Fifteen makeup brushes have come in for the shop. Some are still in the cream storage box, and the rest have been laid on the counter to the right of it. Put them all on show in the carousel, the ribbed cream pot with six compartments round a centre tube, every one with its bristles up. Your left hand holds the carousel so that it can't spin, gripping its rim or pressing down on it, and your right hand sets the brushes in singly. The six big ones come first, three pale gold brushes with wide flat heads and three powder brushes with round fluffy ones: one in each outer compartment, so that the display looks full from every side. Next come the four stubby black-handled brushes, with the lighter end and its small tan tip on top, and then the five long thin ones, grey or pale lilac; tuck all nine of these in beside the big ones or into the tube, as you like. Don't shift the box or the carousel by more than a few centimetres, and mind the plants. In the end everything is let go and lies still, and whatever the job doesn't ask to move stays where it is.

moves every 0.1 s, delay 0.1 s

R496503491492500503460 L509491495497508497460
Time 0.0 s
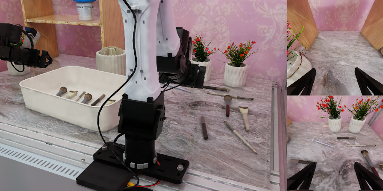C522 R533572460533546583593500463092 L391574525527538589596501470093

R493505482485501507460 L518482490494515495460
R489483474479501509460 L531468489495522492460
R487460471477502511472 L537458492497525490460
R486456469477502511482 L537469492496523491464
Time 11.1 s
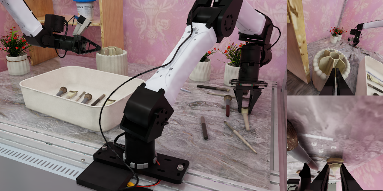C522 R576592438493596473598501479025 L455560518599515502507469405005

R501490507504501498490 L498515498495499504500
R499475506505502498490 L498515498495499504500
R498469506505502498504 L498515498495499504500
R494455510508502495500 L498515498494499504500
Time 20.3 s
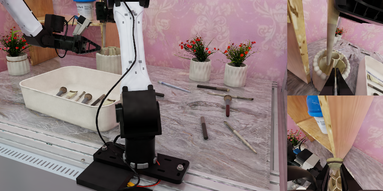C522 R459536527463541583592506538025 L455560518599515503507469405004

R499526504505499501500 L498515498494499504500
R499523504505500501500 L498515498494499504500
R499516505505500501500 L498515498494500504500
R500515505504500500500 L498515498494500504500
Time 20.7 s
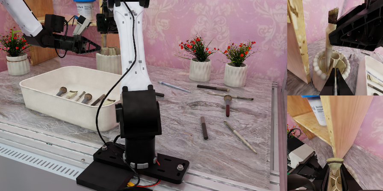C522 R459545526463540584592506538025 L455560518599515503507469405004

R499515506503500500500 L498515498495500504500
R499517505 L498515498495499504500
R499519504 L498515498494499504500
R499521504 L498515498494499504500
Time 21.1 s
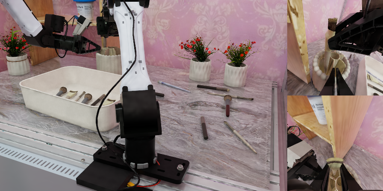C522 R459546526463538585592505538025 L455560518599515503507469405004

R499521504 L498515498494500504500
R499522504 L498515498495500504500
R499524504499500500500 L498515498495500504500
R499524504 L498515498494500504500
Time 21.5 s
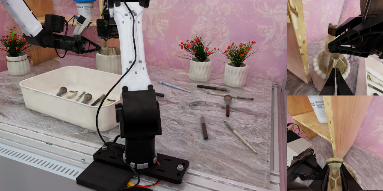C522 R459548525463537585592505538025 L455560518599515503507469405004

R499522504 L498515498494499504500
R499521504 L498515498494499504500
R498521504 L498515498494500504500
R499521504 L498515498495500504500
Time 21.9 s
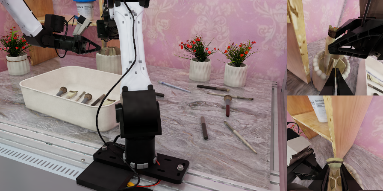C522 R459548525463537585592505538025 L455560518599515503507469405004

R499521504 L498515498495500504500
R499519503 L498515498494500504500
R499511502 L498515498494499504500
R499502501 L498515498494499504500
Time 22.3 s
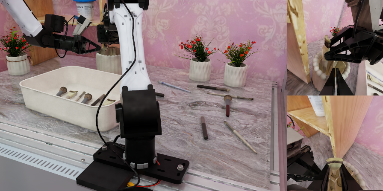C522 R459554526463539584592506538025 L455560518599515503507469405004

R499497501 L498515498494500504500
R499497501 L498515498495500504500
R500498500 L498515498495500504500
L498515498494500504500
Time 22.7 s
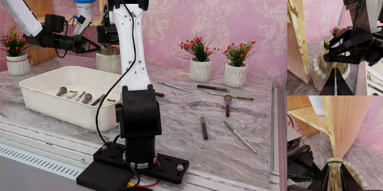C522 R459554526463538584592506538025 L455560518599515503507469405004

L498515498494500504500
R500499500500500499514 L498515498494499504500
R500498500500500499512 L498515498494499504500
R500499500499500500507 L498515498494500504500
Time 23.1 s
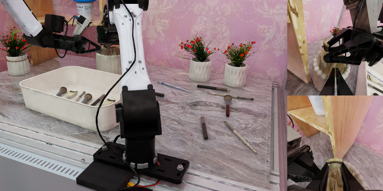C522 R459554526463538584592506538037 L455560518599515503507469405004

L498515498495500504500
L498515498495500504500
L498515498494499504500
R504488495498500499500 L498515498494500504500
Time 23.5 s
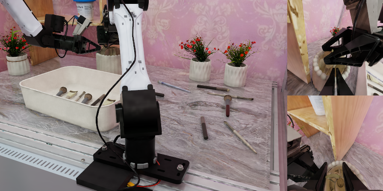C522 R459554526463539584592506538037 L455560518599515503507469405004

R507476490496501498500 L498515498494500504500
R517471482494502496500 L498515498495500504500
R527465476494504495500 L498515498494500504500
R535469473494505494500 L498515498494499504500
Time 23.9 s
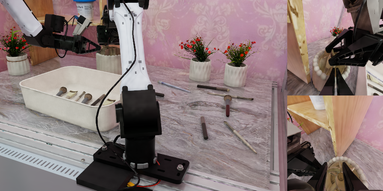C522 R460553523463545581592507538037 L455560518599515503507469405004

R542484471492506493500 L498515498494499504500
R546504469488507492500 L498515498495500504500
R545517467485507492500 L498515498495500504500
R543518467485506492500 L498515498494500504500
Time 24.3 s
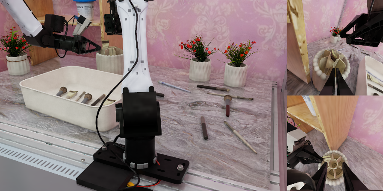C522 R471546516471552580595504532037 L455560518599515503507469405004

R543513466486506493500 L498515498494499504500
R543508467487506493494 L498515498494499504500
R543507467487506493494 L498515498494500504500
R542509466487506493500 L498515498495500504500
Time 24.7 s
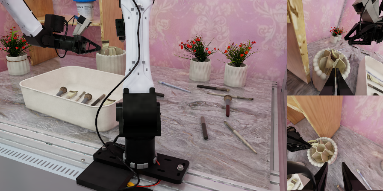C522 R483551509480564574597502525032 L455560518599515503507469405004

R542512465486506494500 L498515498495499504500
R541513464485506494500 L498515498494500504500
R541512465485506495500 L498515498494500504500
R540512465485506495500 L498515498494499504500
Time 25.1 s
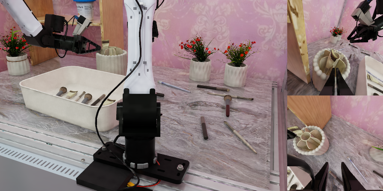C522 R498555500490575565599499517031 L455560518599515503507469405004

R540510465485506495500 L498515498494500504500
R539508466486506496500 L498515498494500504500
R539506466486506496500 L498515498495500504500
R539505468487506497500 L498515498495499504500
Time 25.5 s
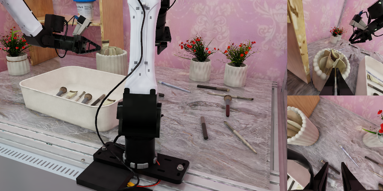C522 R510560491497585553600498509031 L455560518599515503507469405004

R539504469487506497500 L498515498494500504500
R538507470487506498500 L498515498494500504500
R538510469485506498500 L498515498494500504500
R537515469484506499500 L498515498494500504500
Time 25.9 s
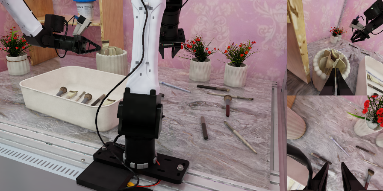C522 R522561484503589545600496501031 L455560518599515503507469405004

R537519468483506500500 L498515498494500504500
R536523466482506501500 L498515498494500504500
R535522466482506502500 L498515498494499504500
R535521466482506502500 L498515498494499504500
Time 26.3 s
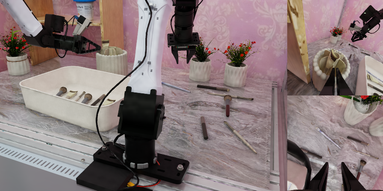C522 R533564478507594534600495495031 L455560518599515503507469405004

R534520466482506503500 L498515498494500504500
R533521465482505503500 L498515498494500504500
R532521465482505504500 L498515498495500504500
R531522464482505505500 L498515498495500504500
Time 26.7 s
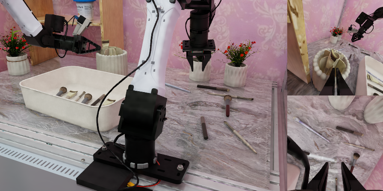C522 R547570470508598518599495487031 L455560518599515503507469405004

R531522464482505506500 L498515498494500504500
R530523463482505507500 L498515498494500504500
R526522464482504508500 L498515498494500504500
R515517470485503507500 L498515498494499504500
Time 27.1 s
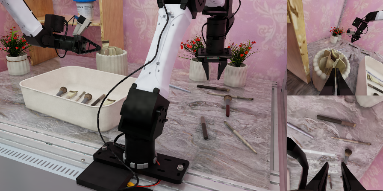C522 R559576464505600506598496480031 L455560518599515503507469405004

R510516474487502507500 L498515498494500504500
R506514477489501506500 L498515498494500504500
R507514479491501506500 L498515498494500504500
R508514479491502505500 L498515498495500504500
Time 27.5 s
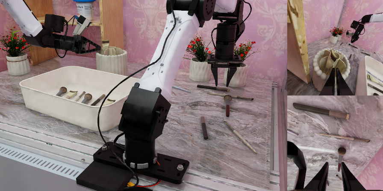C522 R564580461502600500597498478031 L455560518599515503507469405004

R506512480492502505500 L498515498494499504500
R503511483493501505500 L498515498494500504500
R501511484494501505500 L498515498494500504500
R500512484494501505500 L498515498495500504500
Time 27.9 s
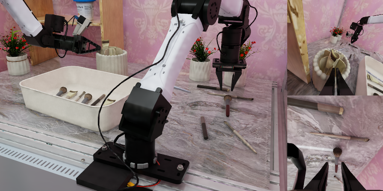C522 R567582459501600497597498476031 L455560518599515503507469405004

R501512484494501505500 L498515498494500504500
R501512485494501504500 L498515498494499504500
R500510487495500504500 L498515498494500504500
R498507488495500504500 L498515498494500504500
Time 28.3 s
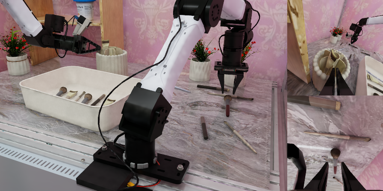C522 R568584458500600495597499475031 L455560518599515503507469405004

R497505489496500504500 L498515498495500504500
R497505489496500504500 L498515498495500504500
R497505488496500504500 L498515498494499504500
R497505488495500503500 L498515498494500504500
R497505489495500503500 L498515498494500504500
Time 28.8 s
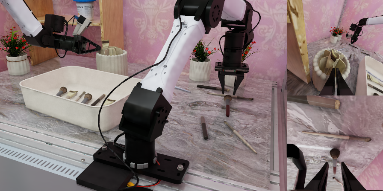C522 R568584457500600495597499475031 L455560518599515503507469405004

R496504491496500503500 L498515498495500504500
R497502495498500502500 L498515498494500504500
R498500498 L498515498494500504500
R500499499 L498515498494500504500
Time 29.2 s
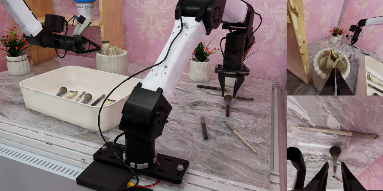C522 R568586455497600492597501475031 L455560518599515503507469405004

L498515498494500504500
L498515498494500504500
R500504500 L498515498494500504500
R501509501 L498515498494500504500
R501515501 L498515498494500504500
R501519501 L498515498494499504500
R501520501 L498515498494500504500
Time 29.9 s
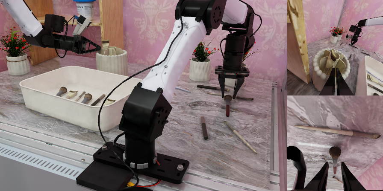C522 R567588454497600491597501475031 L455560518599515503507469405004

R502519501 L498515498494500504500
R503514503 L498515498495500504500
R503511503 L498515498494500504500
R502508503 L498515498494500504500
